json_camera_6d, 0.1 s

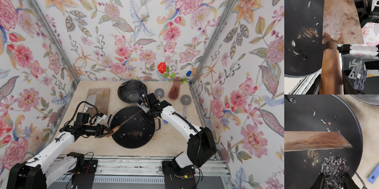R 27 155 822, -32 38 87, 71 -50 49, 30. L -194 235 739, 94 19 28, 34 -48 -81, 33. Camera 875, 1 -64 -77
{"right": {"position": [0.027, 0.155, 0.822], "rotation": [-0.620, -0.777, 0.109, 0.715, -0.502, 0.487], "gripper": 0.030}, "left": {"position": [-0.194, 0.235, 0.739], "rotation": [0.015, -0.854, 0.520, 0.341, -0.484, -0.806], "gripper": 0.033}}

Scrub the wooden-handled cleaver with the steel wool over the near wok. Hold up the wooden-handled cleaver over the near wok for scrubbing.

{"right": {"position": [0.026, 0.157, 0.819], "rotation": [-0.610, -0.789, 0.070, 0.709, -0.504, 0.493], "gripper": 0.000}, "left": {"position": [-0.187, 0.239, 0.734], "rotation": [0.042, -0.839, 0.542, 0.285, -0.510, -0.812], "gripper": 0.000}}
